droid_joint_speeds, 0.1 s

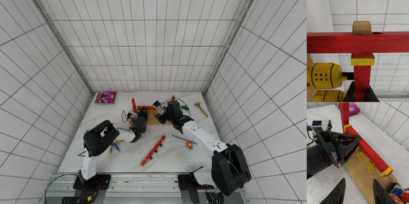R joints 24 83 56 -9 -18 -21, 367 -83 178, 58 59 -57, 77 -63 13, 43. L joints -46 121 58 64 -44 -91, 444 14 139, 100 -3 -1, 1 0 100, 18. Camera -47 -62 794, 64 1 -77, 0 -100 -1

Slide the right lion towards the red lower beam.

[0.00, 0.02, -0.52, 0.80, 0.52, 0.34, 0.52, 0.00, 0.00, 0.00, 0.00, 0.00, 0.00, 0.97]
